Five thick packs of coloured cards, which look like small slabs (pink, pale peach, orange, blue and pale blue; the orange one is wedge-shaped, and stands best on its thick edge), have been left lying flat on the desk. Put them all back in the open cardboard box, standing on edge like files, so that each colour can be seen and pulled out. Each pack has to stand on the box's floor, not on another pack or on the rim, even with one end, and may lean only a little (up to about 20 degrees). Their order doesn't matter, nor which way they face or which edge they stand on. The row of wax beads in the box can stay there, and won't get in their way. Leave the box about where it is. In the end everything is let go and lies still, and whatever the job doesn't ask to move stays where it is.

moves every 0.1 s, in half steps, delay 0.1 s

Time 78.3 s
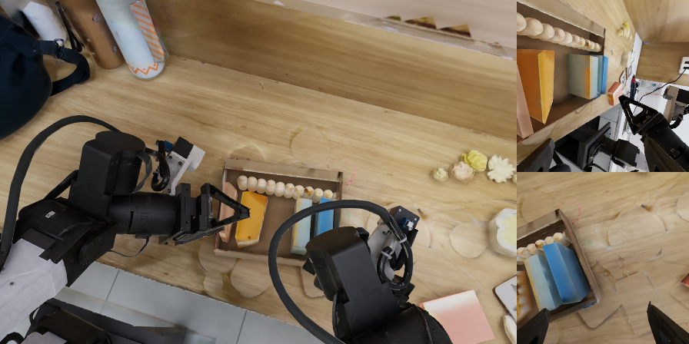C568 R538652270523584549583509445091 L489642286587549506549413501080

R563508459504540507500
R569514453504542507500
R562514456504538505500
R562512456504538507500
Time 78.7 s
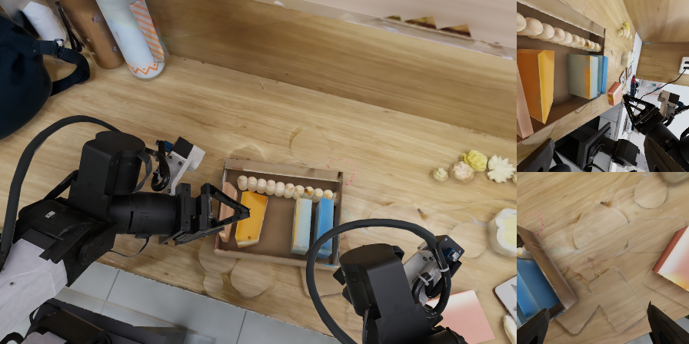C568 R548653264530584545570512430091 L489642286587549506549413501080

R567514452504540507500
R559514454504534507500
R557516455502534508500
R562520451500536506500
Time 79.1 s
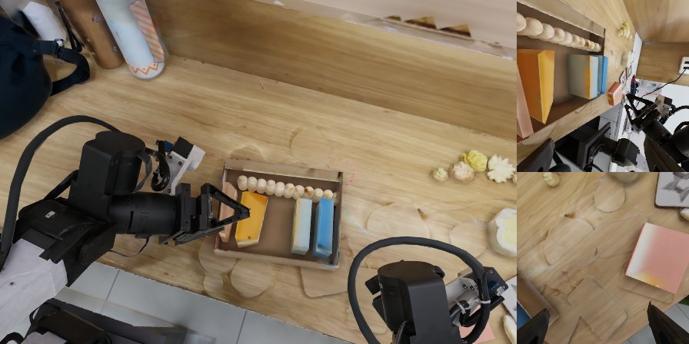C568 R558654258537584541555515418091 L489642286587549506549413501080

R558522452500534506500
R551526455501536510500
R544526459503536510500
R532524469503530510500
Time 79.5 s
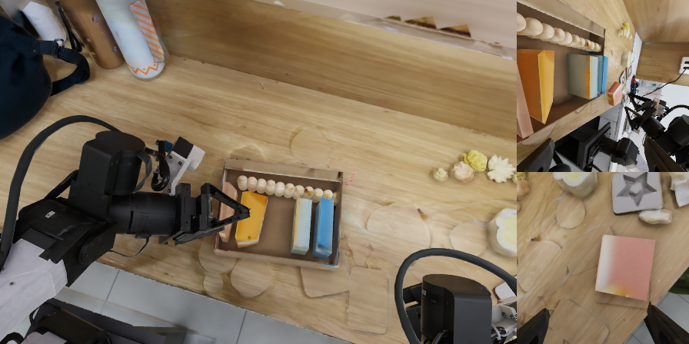C568 R569657251544584531536516408091 L489642286587549506549413501080

R519530479501522510500
R508534487499516509500
R502538487497514509500
R500536487496512508500
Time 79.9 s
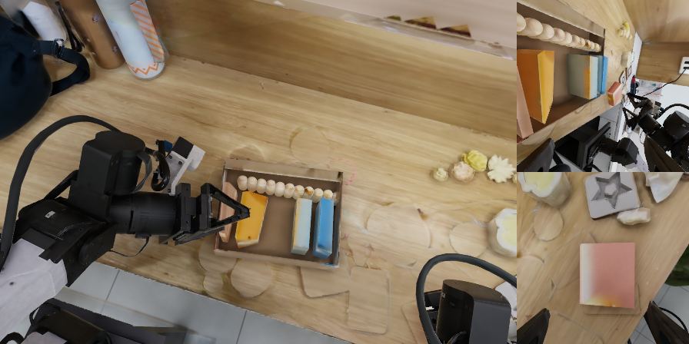C568 R572660249545585527526516405091 L489642286587549506549413501080

R501532489498512507500
R501526491500510506500
R494518495500504506500
R487514500501498504500
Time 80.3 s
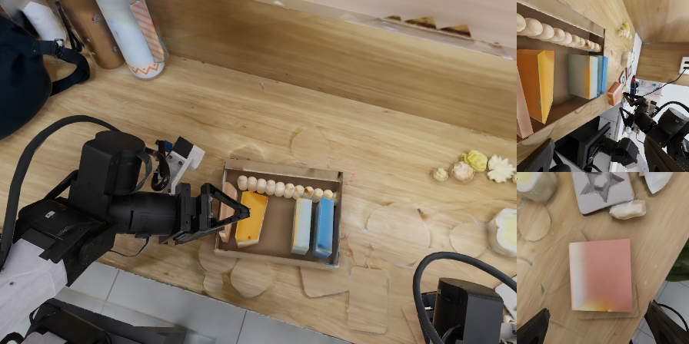C568 R572663248545586524523515404091 L489642286587549506549413501080

R482510503501494504500
R484510503501494504500
R490508501
R491508499
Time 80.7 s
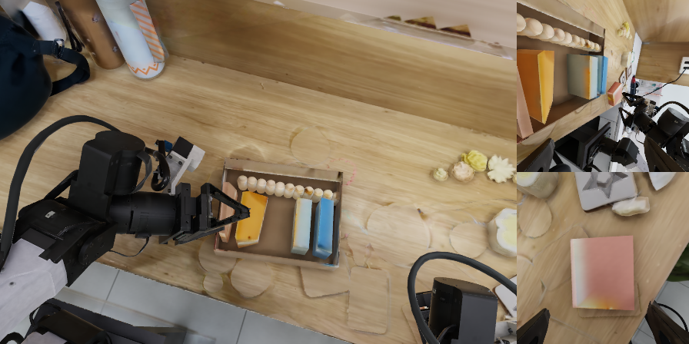C568 R571664249544586524524515404091 L489642286587549506549413501080

R491510499
R491508499
R493508498
R494506500
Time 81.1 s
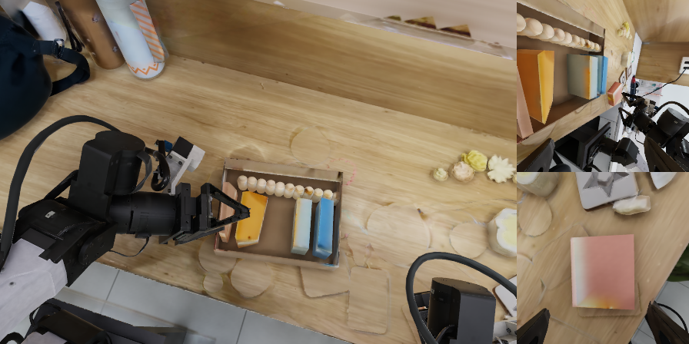C568 R571664248544587524525514404091 L489642286587549506549413501080

R496506499
R496502501
R498502501
hold
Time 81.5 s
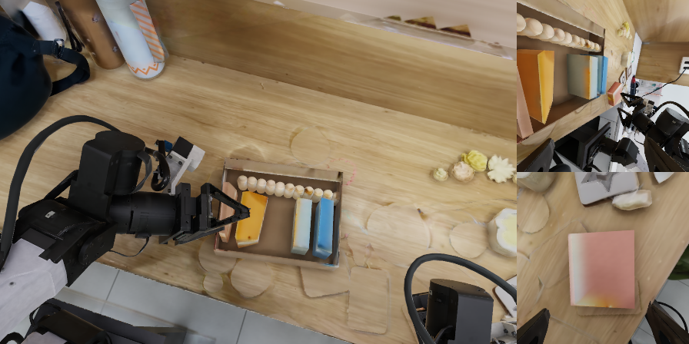C568 R570665248542587525525515404091 L489642286587549506549413501080

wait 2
R503506501496500501500 L515482500504510505500
R503514503494502502500 L527464498509520508500
R503530501486500502500 L534462500514524512500
R504544499478500503500 L534474494517526514500
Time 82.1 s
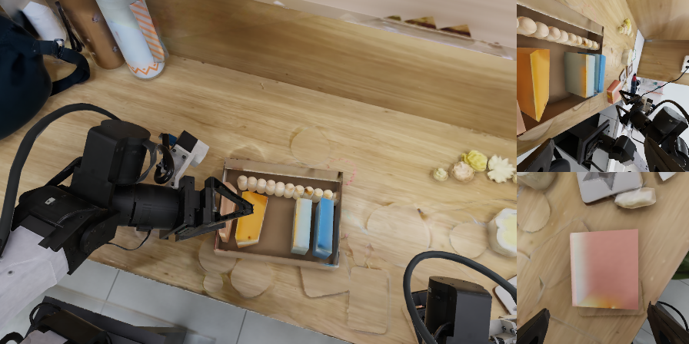C568 R570667250542588523525514404091 L492638286585552501552415500080

R503550495474500504500 L533486492516526516500
R503550495476500503500 L535488491514526519500
R503538495482500502500 L539484490514526519500
R503528495486500502500 L541482491516524518500
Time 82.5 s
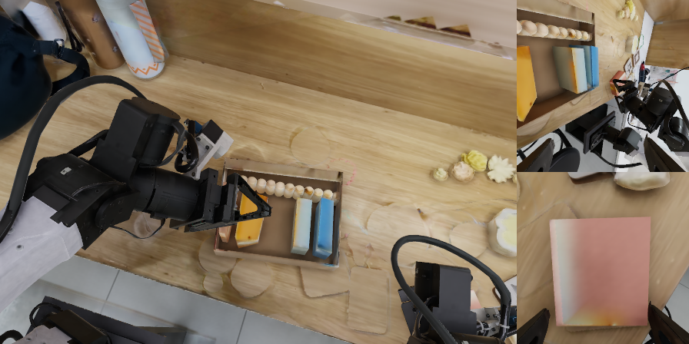C568 R570675249540591511525500403091 L497634285579560491559420491080

R503516495492500500500 L547480490516524516500
R503508497 L549482489514524517500
R503502497497500499460 L551482490512524519500
R505502496497500499460 L551484490512522519500
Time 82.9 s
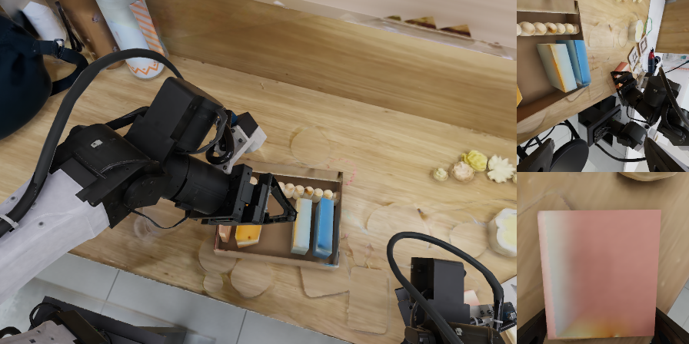C568 R570677249539592508525498403077 L505630283572568484565426481080

R505502496497502499460 L552482479512526519500
R505502496497502499460 L551480469510528520500
R503502497497500499460 L547486475510528520500
R503502497 L543494482512526517500
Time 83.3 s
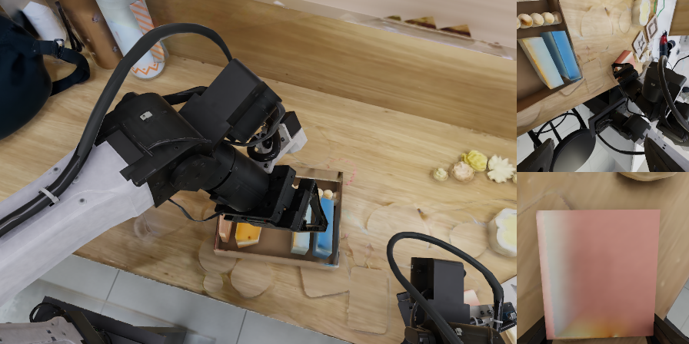C568 R570677249539592508525498403077 L513625279561576476570434471080

R509474508506502500490 L534512489510522513500
R514446519515502500490 L530524489510518512500
R515432527521500500490 L522526489509514510500
R492436530527488506490 L504536505505506509500
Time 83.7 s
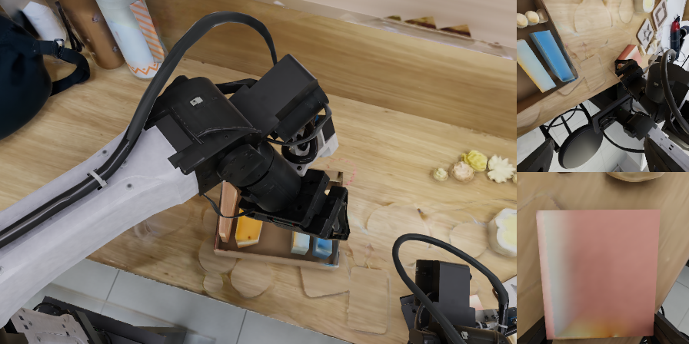C568 R571674248539592509523500403077 L518627278554580474571440463080

R471454513524476516490 L486546523502498508500
R453452519524472518490 L486542521502498506500
R443446532524470518490 L487538512500498506500
R439440540524472516490 L492530500
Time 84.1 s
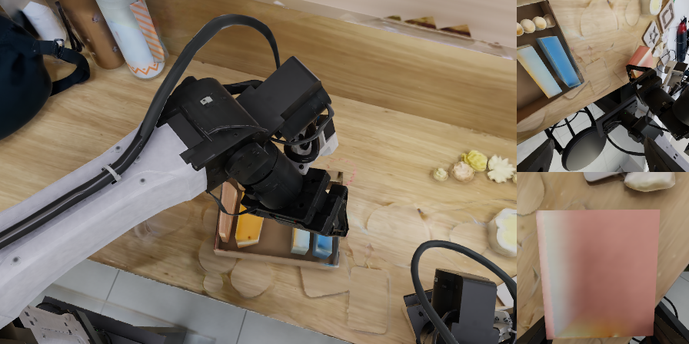C568 R566668250530592523531514406077 L518629281554581476572441464080

R456446539520478510490 L495528497
R448438541527478513490 L493528498
R435436535531474518490 L493526498
R441440533530476516490 L495520497
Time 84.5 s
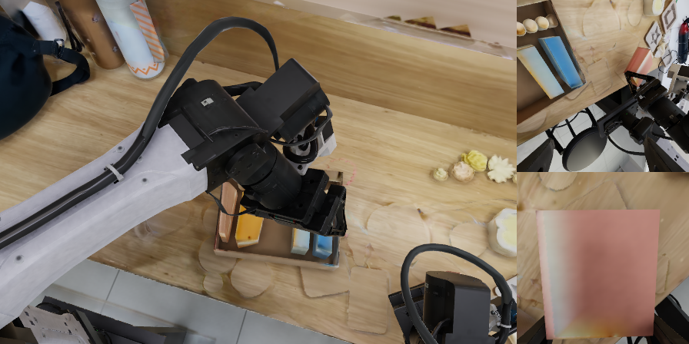C568 R558663253520592534542524412077 L517631280553581475573442464080

R435436535531478520490 L497512499
R427434535532476521490 L499506498
R434436535531478520490
R430430537532478523490
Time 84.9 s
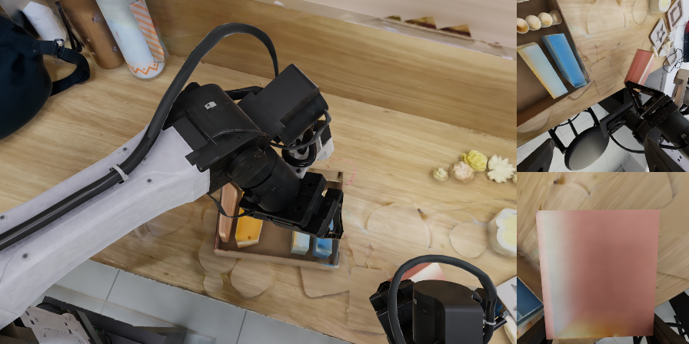C568 R550659256509589545549535420077 L517632280552582475573443464080

R423428535535476525490
R434432529530478522490
R427448523529476525490
R419462517527470527490
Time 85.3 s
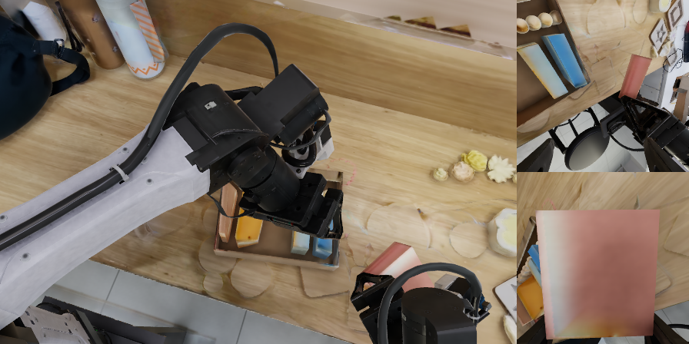C568 R539652260494581558553552433077 L517633280552582475573443464080

R409458516529466531490
R412460507526468530490
R433460506522476523490
R439462505522476523490
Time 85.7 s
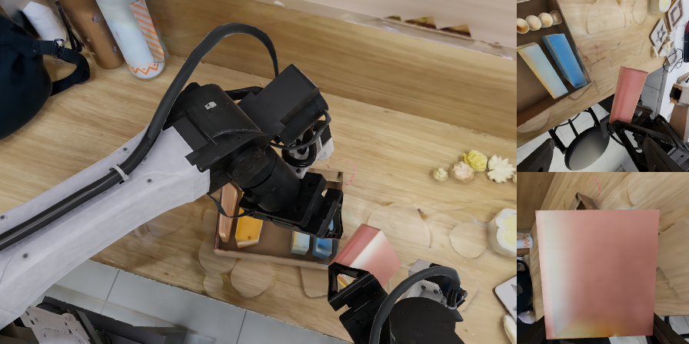C568 R527646263474569567555568451077 L517633280552582475573443464080

R443464505522474523490
R450470501519476519490
R459472504521476521490
R469470510526476521490
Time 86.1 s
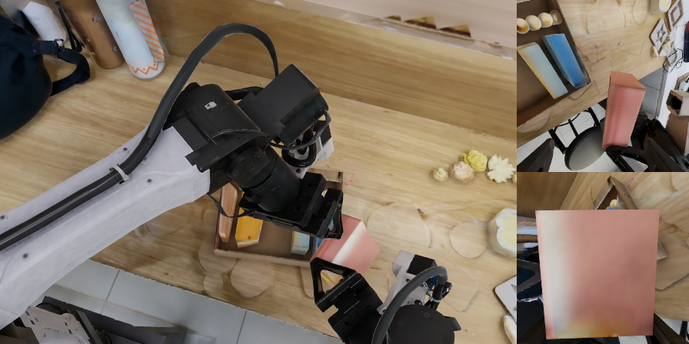C568 R521643266462558572551578464077 L517633280552582475573443464080

R476474505520480517490
R477488495509482508490
R476494491503482503490
R479496492503484501490
